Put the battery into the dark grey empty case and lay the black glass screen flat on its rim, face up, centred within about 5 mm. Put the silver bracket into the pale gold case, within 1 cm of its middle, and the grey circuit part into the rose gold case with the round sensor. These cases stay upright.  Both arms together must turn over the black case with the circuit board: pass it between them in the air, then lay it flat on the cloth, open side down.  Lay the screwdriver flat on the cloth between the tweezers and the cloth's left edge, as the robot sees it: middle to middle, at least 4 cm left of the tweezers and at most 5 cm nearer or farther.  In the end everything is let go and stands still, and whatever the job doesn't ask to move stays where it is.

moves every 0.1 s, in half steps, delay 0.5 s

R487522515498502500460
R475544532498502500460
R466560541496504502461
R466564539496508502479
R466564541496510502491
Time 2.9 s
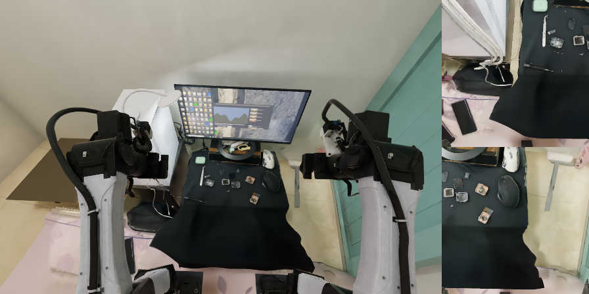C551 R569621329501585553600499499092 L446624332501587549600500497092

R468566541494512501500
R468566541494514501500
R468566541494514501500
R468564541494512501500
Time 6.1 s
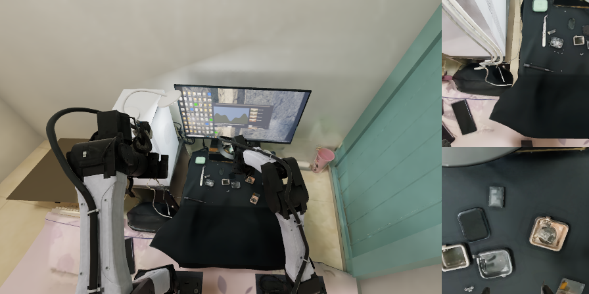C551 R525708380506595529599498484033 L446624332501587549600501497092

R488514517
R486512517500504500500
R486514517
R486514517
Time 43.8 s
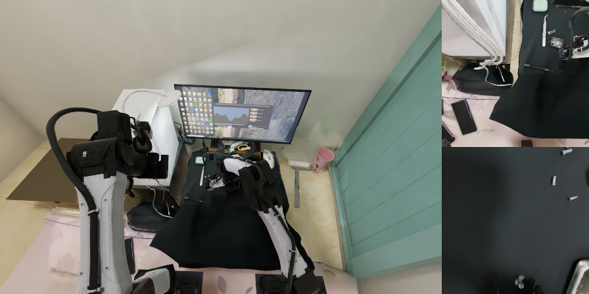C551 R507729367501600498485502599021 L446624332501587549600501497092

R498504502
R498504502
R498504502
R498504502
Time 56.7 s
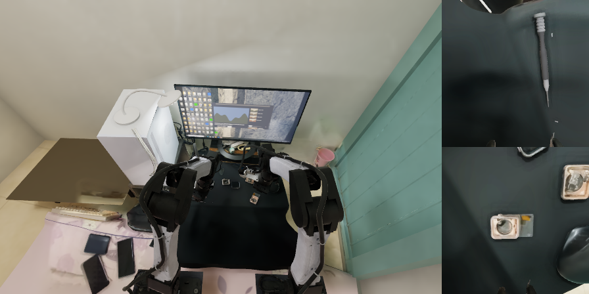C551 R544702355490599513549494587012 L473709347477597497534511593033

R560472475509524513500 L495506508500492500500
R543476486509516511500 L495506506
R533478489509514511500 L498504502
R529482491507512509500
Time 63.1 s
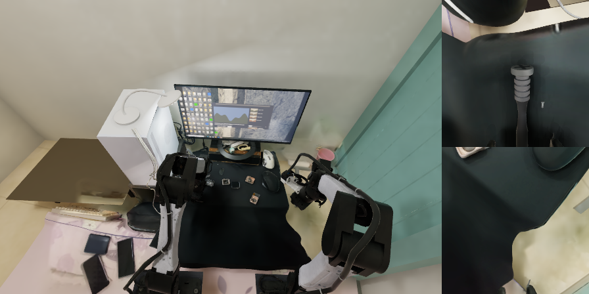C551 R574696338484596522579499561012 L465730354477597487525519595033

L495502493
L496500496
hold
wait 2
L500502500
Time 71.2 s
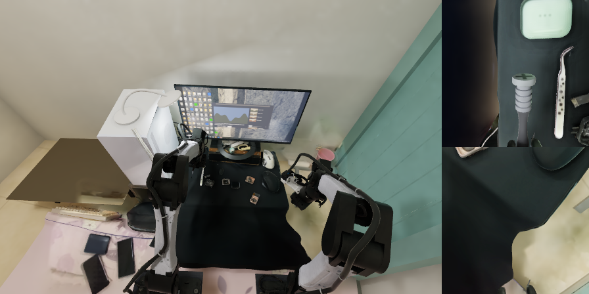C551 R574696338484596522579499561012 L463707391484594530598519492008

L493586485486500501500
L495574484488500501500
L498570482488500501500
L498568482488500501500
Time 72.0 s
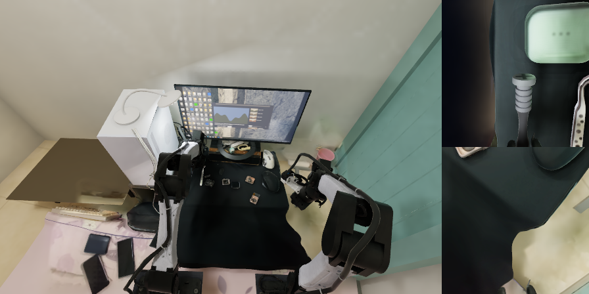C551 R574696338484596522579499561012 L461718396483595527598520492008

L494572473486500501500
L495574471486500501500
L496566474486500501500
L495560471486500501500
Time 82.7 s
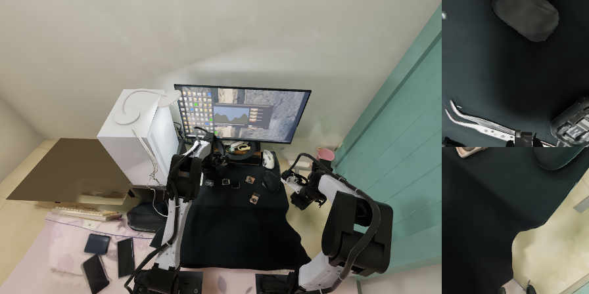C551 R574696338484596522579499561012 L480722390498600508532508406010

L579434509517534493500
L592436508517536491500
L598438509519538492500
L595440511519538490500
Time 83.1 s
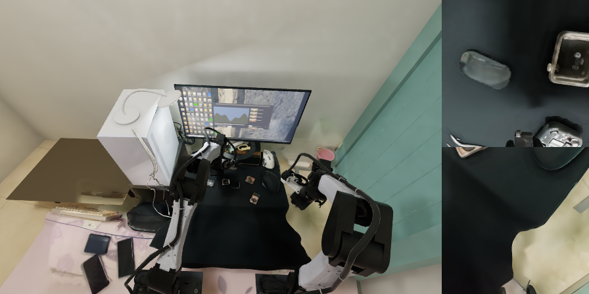C551 R574696338484596522579499561012 L492722386499600509513509401010

L591448512517538489500
L583454514517536489500
L577458517517532489500
L565464516513528491500
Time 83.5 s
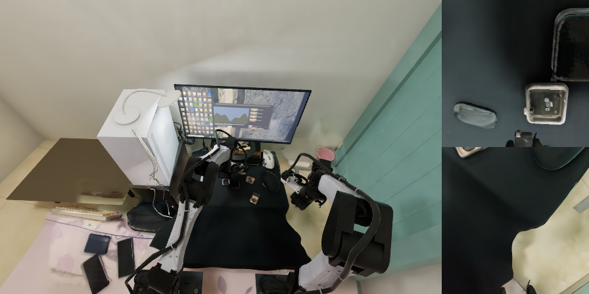C551 R574696338484596522579499561012 L503722384501599511497511401010

L555470515511526491500
L547480516509524491500
L539488512507522493500
L537490511507520493500
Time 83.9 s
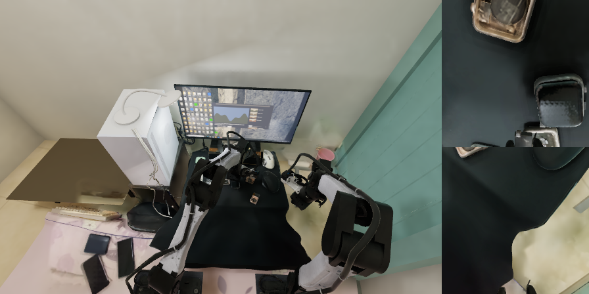C551 R574696338484596522579499561012 L516721382504599516478516404010

L539486512507518491500
L539482512507518491500
L537484511507518491500
L535486511505518490500
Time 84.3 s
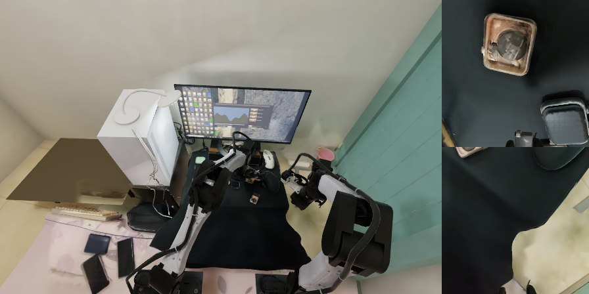C551 R574696338484596522579499561012 L521721382506598518470519406010

L531484511505514492500
L527480511503510492500
L525474512505508490500
L523472514505508490500
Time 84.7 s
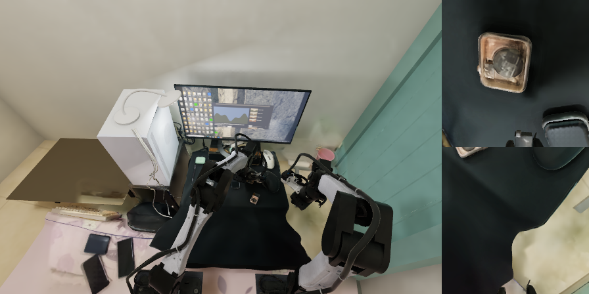C551 R574696338484596522579499561012 L524723382508598519464520409010

L521472514505508490500
L521472512503506492500
L519474512505506492500
L513480509503504494500
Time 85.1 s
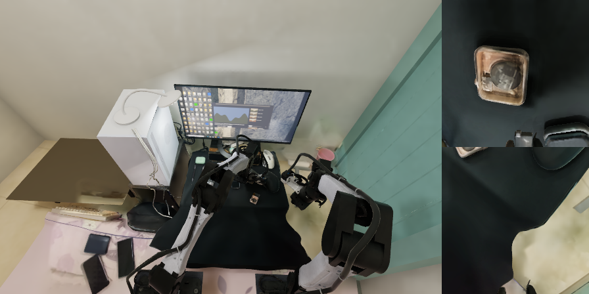C551 R574696338484596522579499561012 L525724381508598519461520410010

L506490501
L504490502
L502490504
L502490504
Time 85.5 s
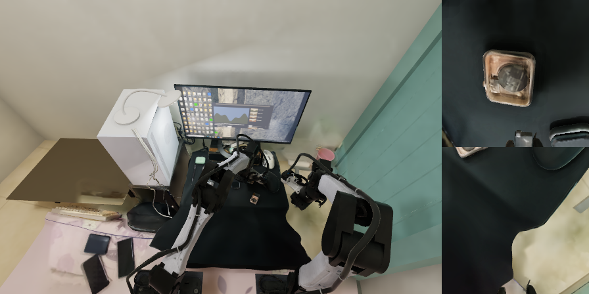C551 R574696338484596522579499561012 L527722382510598520460522411010

L502492502
L500494500
L500496502
L500494502
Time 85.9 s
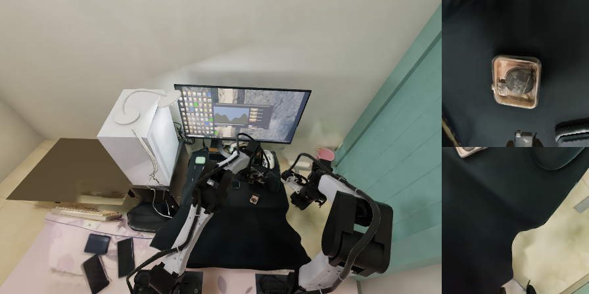C551 R574696338484596522579499561012 L528722383512597519459523412010

L500496502
hold
hold
L520498504502500498500
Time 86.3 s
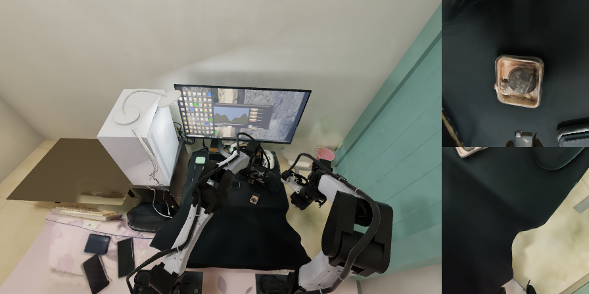C551 R574696338484596522579499561012 L528721383512597519459523412010

L539500510504502498500
L547518508504504498500
L537550495
L512574483493500507500
L495574484491498507500
L493560493493496505500
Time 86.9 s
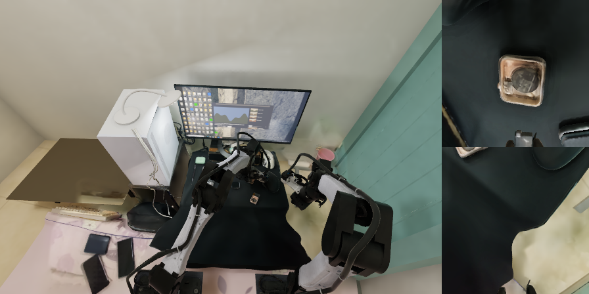C551 R574696338484596522579499561012 L531718385514597522458526413010

L492550495496496504500
L493550493496496504500
L491552491495496506500
L489558487493496505500
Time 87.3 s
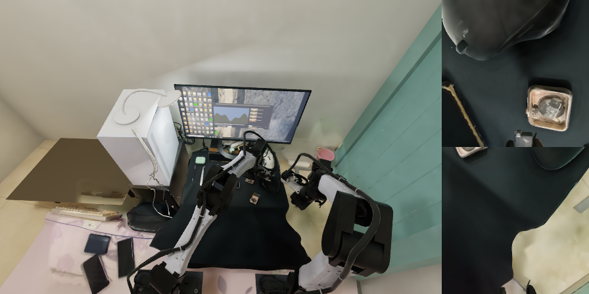C551 R574696338484596522579499561012 L537721384516596522455527415010

L487560487493496505500
L487558485493496505500
L487554485493496505500
L486554483491496507500
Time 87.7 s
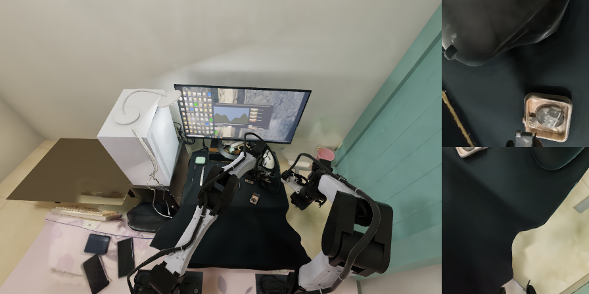C551 R574696338484596522579499561012 L538722385516596523455528415010

L486554483491496507500
L486552483491496507500
L487546485493496505500
L489540487493496505500
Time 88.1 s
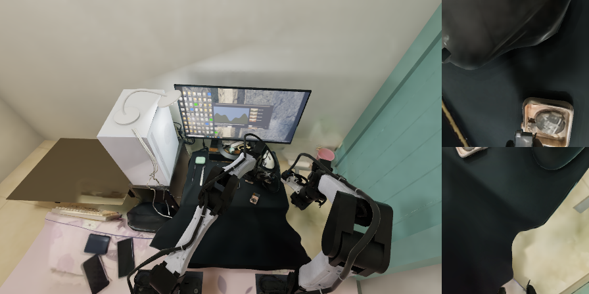C551 R574696338484596522579499561012 L538723385516596523455528415010

L489536489495496506500
L493528491498496504500
L494512497
L496502500
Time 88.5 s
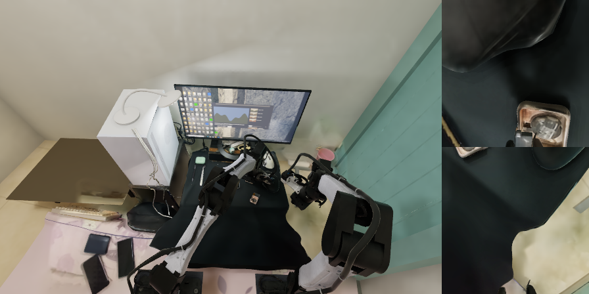C551 R574696338484596522579499561012 L537726384515596522455526415010

L494502497
hold
hold
L500494502
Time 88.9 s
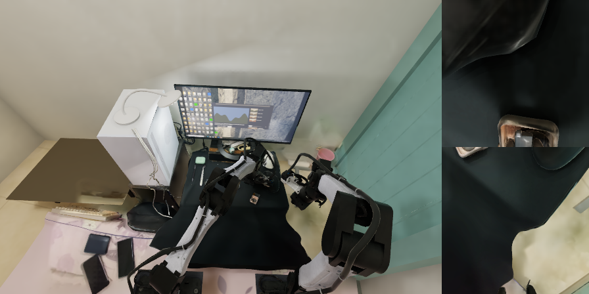C551 R574696338484596522579499561012 L536730383514597520456524413010

L500496502
L500494500
L500496500
L500494500500500500506
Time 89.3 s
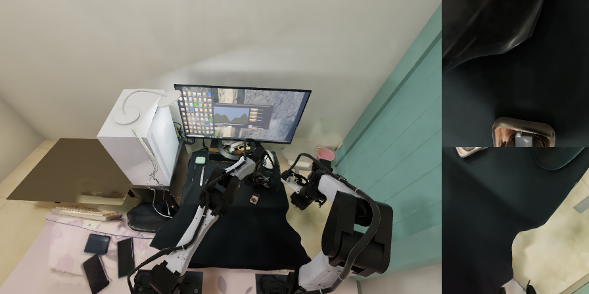C551 R574696338484596522579499561012 L536731383513597520456523413010

L500496500500500500506
L500496500
L500496500
hold
L500496500
L507468511504500496500
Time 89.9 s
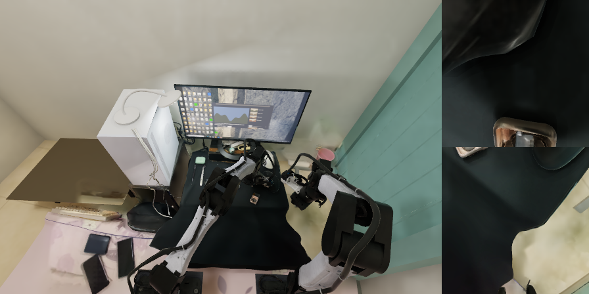C551 R574696338484596522579499561012 L536731383513597520456524413013

L514438519509500493500
L518422524513500491500
L521408530515500489500
L521390530515500489500
L518382526513500491500
L514400523513484489500
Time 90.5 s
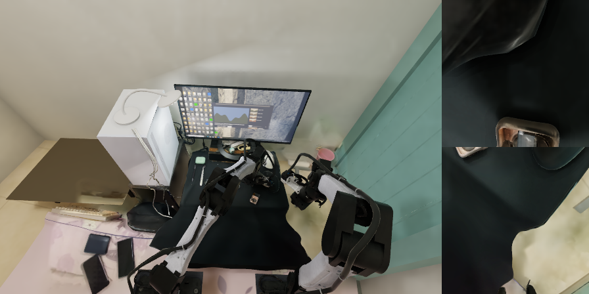C551 R574696338484596522579499561012 L536731383513597520456524413015

L514418527516468483500
L504438522514456483500
L495458510507450485500
L489470505505446486500
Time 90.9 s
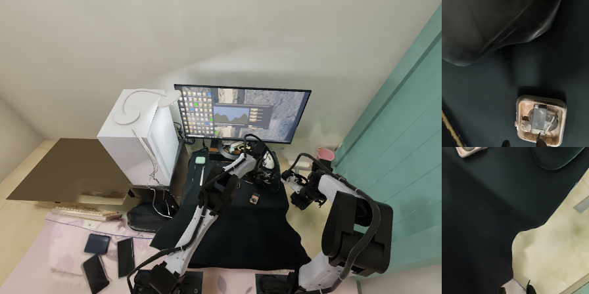C551 R574696338484596522579499561012 L536721383513597521457524413015

L489470505507444487500
L489462509509442487500
L489458511509442485500
L487456513511442485500
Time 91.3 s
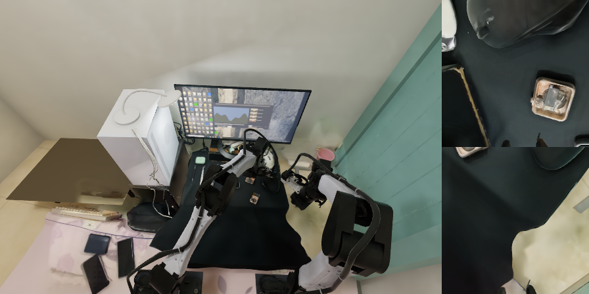C551 R574696338484596522579499561012 L536714385515595527471531409015

L483460512509442485500
L479462510509442485500
L479464510511442485500
L475464510511442485500
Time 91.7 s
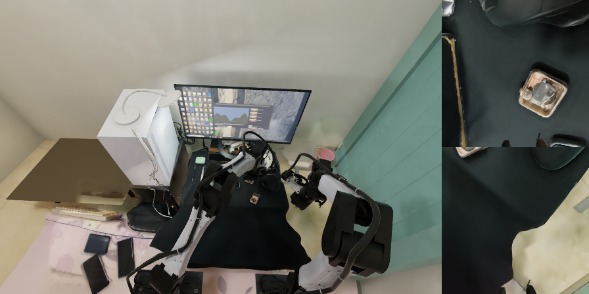C551 R574696338484596522579499561012 L533715383510595531500531405015

L475462512511442487500
L473464514511442487500
L471464513511440485500
L465466513511440487500
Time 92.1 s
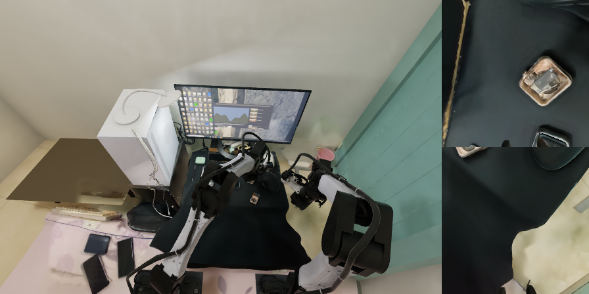C551 R574696338484596522579499561012 L529715382506594533524531408015

L465466513513440487500
L463466513513440487500
L461468512513440487500
L458468516513438487500
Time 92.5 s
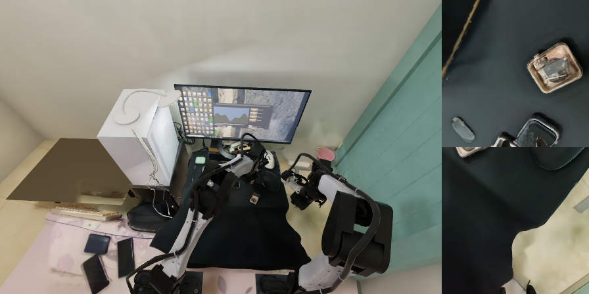C551 R574696338484596522579499561012 L525714380500594535549530418015

L454470516513438487500
L448472515511438487500
L447472513511438489500
L449472513511438489500
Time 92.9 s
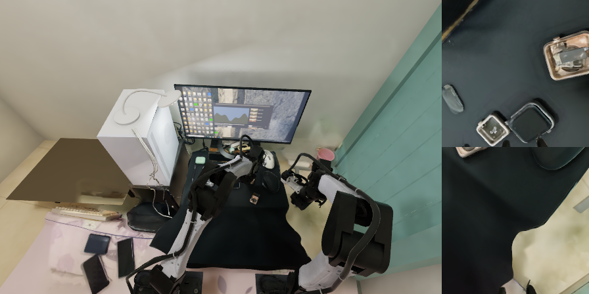C551 R574696338484596522579499561012 L520714377493593535573529438015

L451474514513438489500
L451474514513438489500
L449476511513438489500
L449476511513438489500
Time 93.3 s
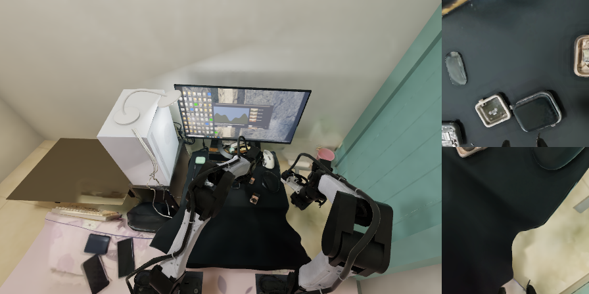C551 R574696338484596522579499561012 L514715376488593534588526461015

L451476512513438489500
L453476512513440491500
L453476512513440491500
L453476512513440491500
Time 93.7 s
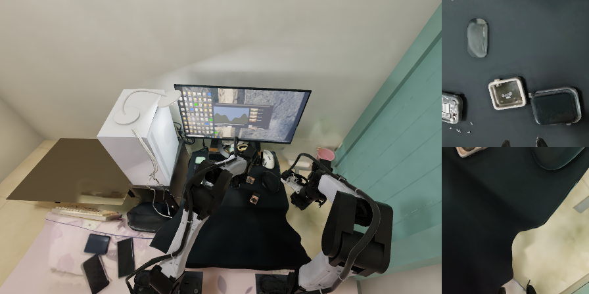C551 R574696338484596522579499561012 L508715375482594530597523488015

L453478514513438491500
L455480514513438491500
L457480514513438489500
L461482514513440489500
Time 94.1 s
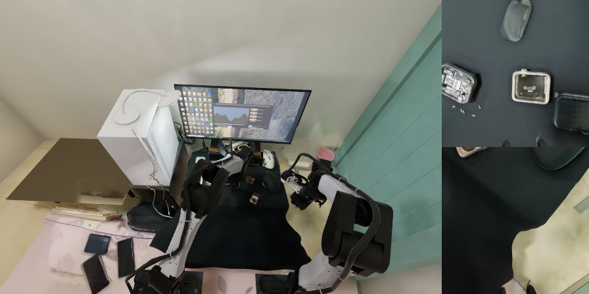C551 R574696338484596522579499561012 L503716373478594527597519512015

L463484515513440489500
L467486513511440489500
L469490511511440487500
L472492516511440487500
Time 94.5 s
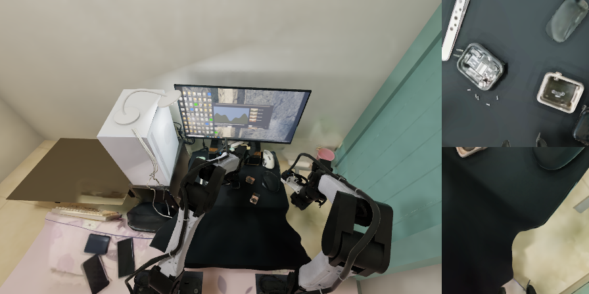C551 R574696338484596522579499561012 L498716372474594521591516539015

L476494516511442487500
L484494517509456491500
L488496519511460491500
L486500519509458491500
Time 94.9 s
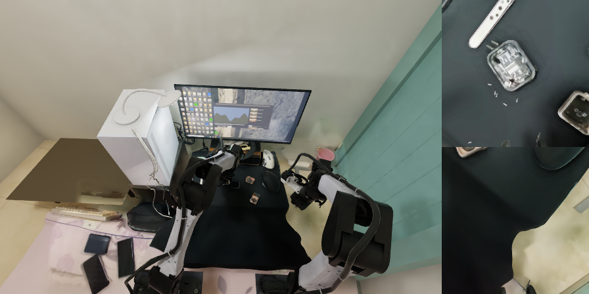C551 R574696338484596522579499561012 L492716370472595515574511566015

L484502519507462491500
L482504518507456491500
L482510516507452491500
L487512515505462492500
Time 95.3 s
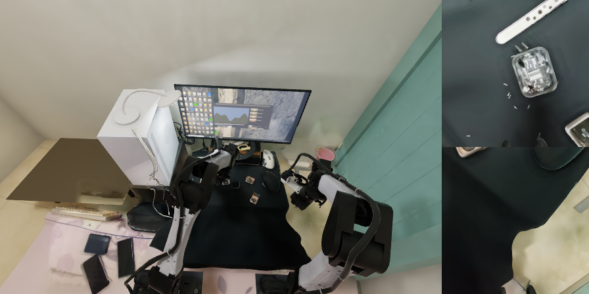C551 R574696338484596522579499561012 L489716370472595511557507582015

L491514513503474494500
L493514511500486496500
L493512511500492498500
L493512513500494498500
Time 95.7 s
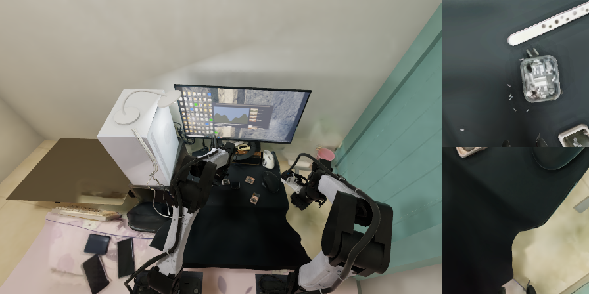C551 R574696338484596522579499561012 L487716370474596508540503591015

L493512513
L493510509
L495506506
L500502504
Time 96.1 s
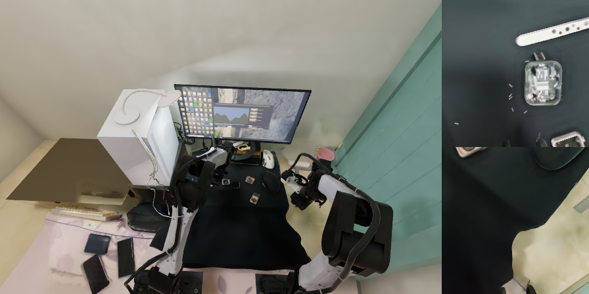C551 R574696338484596522579499561012 L487716370475597507532501595015

hold
hold
hold
hold
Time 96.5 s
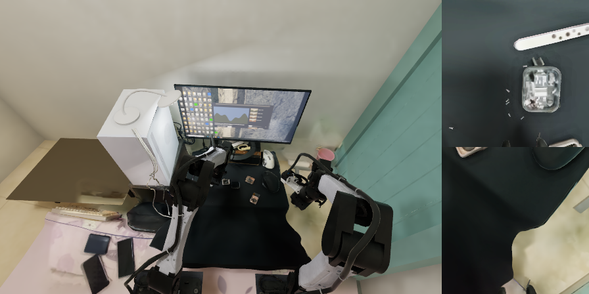C551 R574696338484596522579499561012 L486717371476597506530501595015

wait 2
L490502517502502500540
L481504532504502498540
L470512537504504500522
L465520533502506500505
L474530526500508500500
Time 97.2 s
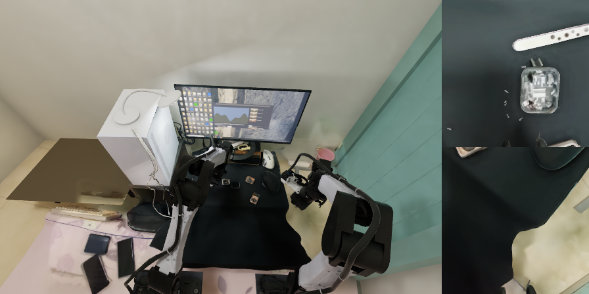C551 R574696338484596522579499561012 L486718371476597506530501595015

L482536518500510502500
L493526511500510502500
L497522506500508502500
L499520508500506500500
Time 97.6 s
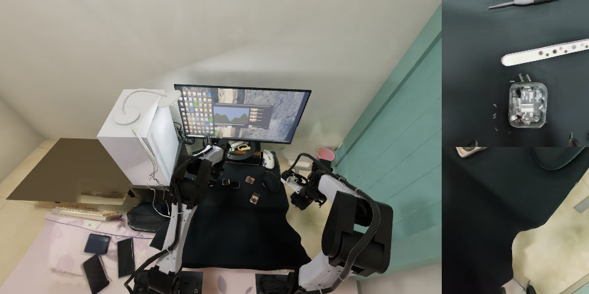C551 R574696338484596522579499561012 L482719376476597508528499596058

L499514508
L498516504
L498514502
L498516502
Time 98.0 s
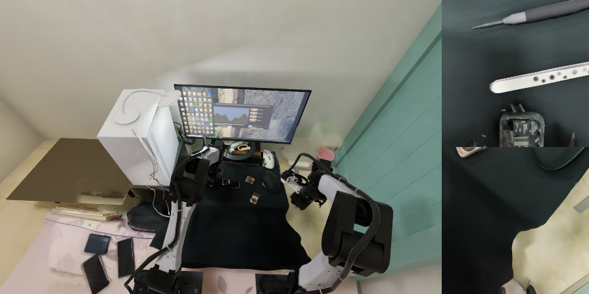C551 R574696338484596522579499561012 L480725378476597507530500596058

L496520496
L493524489496504502500
L493524485494504503500
L493522483494504503500
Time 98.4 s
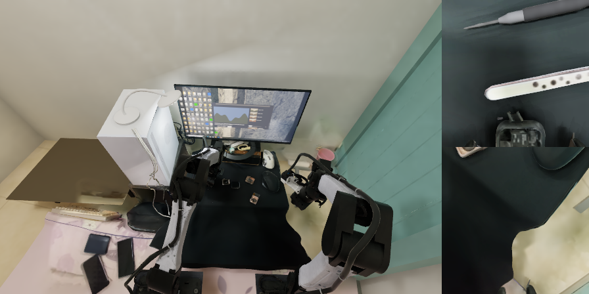C551 R574696338484596522579499561012 L480727379476597508530500595058

L495516488496506502500
L495508489496506502500
L495508489496504502500
L495508489496504502500
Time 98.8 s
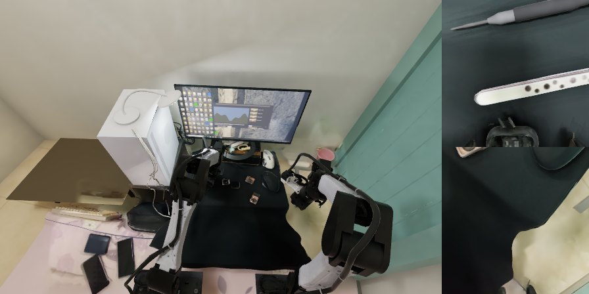C551 R574696338484596522579499561012 L479729379477597508530499595058

L495508489
L495508489
L497508488
L497506490
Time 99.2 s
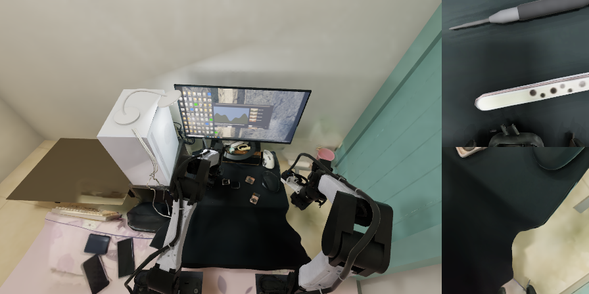C551 R574696338484596522579499561012 L479730379477597508530499595058

L499504494
hold
hold
hold
R500500502500500500540 L500500500500500500473
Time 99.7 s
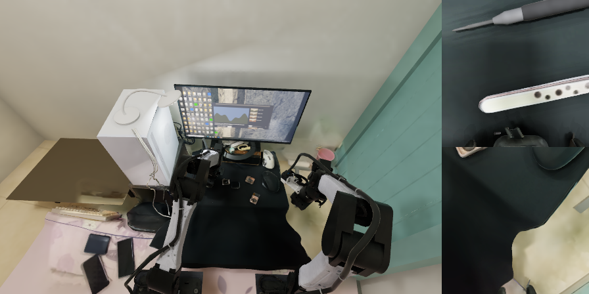C551 R574696338484596522579499561012 L479731378476597507531501595058

R500500500500500500540 L500500500500500500473
R500500500500500500533 L500498502500500500487
R500500500500500500515
R500500500500500500507
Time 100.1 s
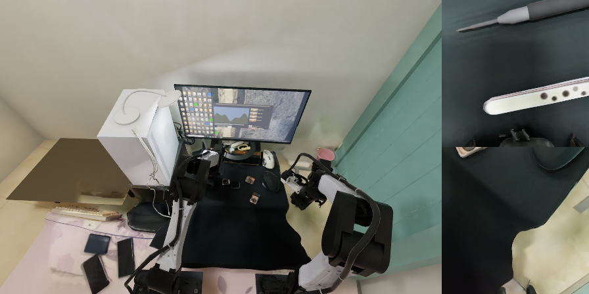C551 R574696338484596522579499561012 L479731378476597506532502595058

hold
L500498500500500500506
L500498502
L505472514508500499500
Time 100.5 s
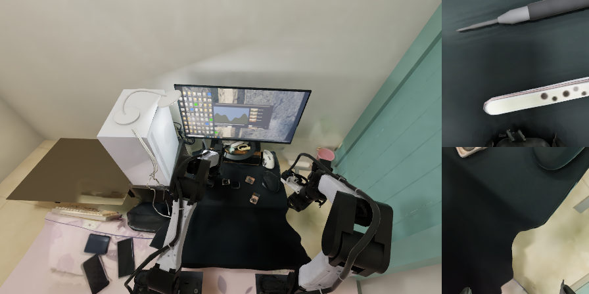C551 R574696338484596522579499561065 L479731378476597506532502595036

L508446527514500497500
L508442527514500497500
R492494503491508509500 L511426535518500496500
R484488505482518520500 L512408541523500494500
R480484516482524524500 L512384541523500494500
R478486524486526527500 L511370537523500494500
R476490520488524525500 L509376531518500496500
R472490520484526527500 L510400525518504482500
R468488519479530530500 L510424521519508470500
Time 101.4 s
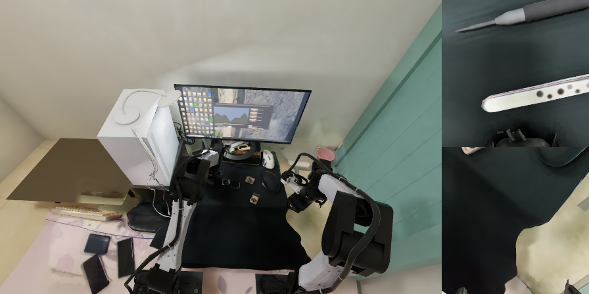C551 R573695336482597516580506560065 L479729379477597509532499595036

R464486523479532534500 L511436511516512457500
R462486523479534534500 L514444499510516455500
R458486522477534536500 L523446494510518451500
R456486524477534536500 L533446493513520449500
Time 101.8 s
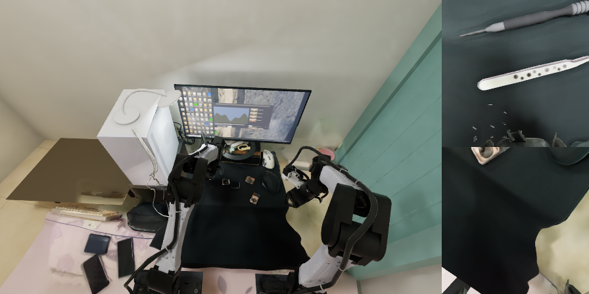C551 R570693337472596509585520549066 L480717382479597514532493594036

R454486524477534536500 L537442489513520447500
R454486524475534536500 L541440488513520447500
R452486524474534538500 L542448484511520447500
R448488523474534538500 L544456480509520447500
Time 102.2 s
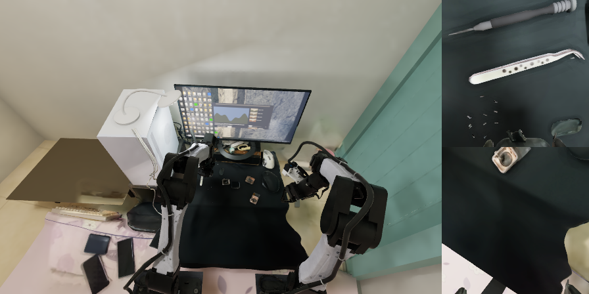C551 R566690338459591501586539532066 L479714382499598519533482593036

R444488521474532538500 L546452478511520445500
R442486523472532538500 L550440478513518445500
R442486523472532538500 L554426481517518443500
R440486523472532538500 L556420481519518444500
